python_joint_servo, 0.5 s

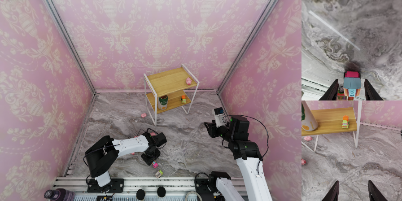R joints -4 46 53 -43 -16 -12, 266 -281 259, 79 21 -58, 26 -97 0, 47. L joints -58 100 60 -50 11 -99, 128 40 33, -16 -11 -98, 65 -76 -2, 43. Camera -101 42 906, 63 1 -77, 0 -100 -1
right.servo_j([-0.074, 0.811, 0.921, -0.756, -0.282, -0.206])
right.gripper.move(0.047)
left.servo_j([-1.009, 1.745, 1.055, -0.877, 0.199, -1.721])
left.gripper.move(0.043)

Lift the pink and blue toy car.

right.gripper.move(0.048)
left.servo_j([-1.012, 1.749, 1.055, -0.869, 0.199, -1.721])
left.gripper.move(0.037)
